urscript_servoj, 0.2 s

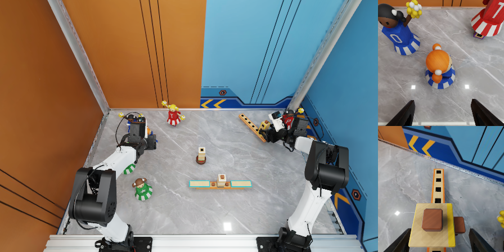R joints -16 118 74 6 -37 -28, 531 -353 83, 76 41 -50, 49 -87 2, 74. L joints -6 93 57 -9 -4 -5, 438 273 110, 70 0 -71, 1 -100 0, 71. Camera -122 63 883, 64 0 -77, 0 -100 0
servoj([-0.2845, 2.0677, 1.2854, 0.1055, -0.6526, -0.4897]) # right
rq_move(53) # right
servoj([-0.1073, 1.6261, 0.9946, -0.1599, -0.0778, -0.0887]) # left
rq_move(60) # left

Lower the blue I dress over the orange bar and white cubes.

servoj([-0.2714, 2.1116, 1.3319, 0.1069, -0.6470, -0.4743]) # right
rq_move(51) # right
rq_move(59) # left
